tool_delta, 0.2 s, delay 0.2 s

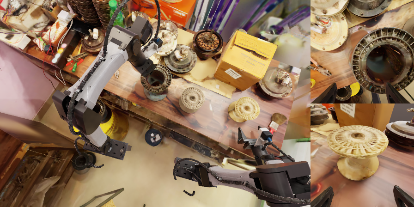R 466 776 97, -5 31 95, 100 -5 7, 93. L -46 613 346, 20 97 17, 67 -1 -74, 75. Camera 820, 0 96 28, 100 0 0

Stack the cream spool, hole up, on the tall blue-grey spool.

R503494503503505504500 L500500500500500500499
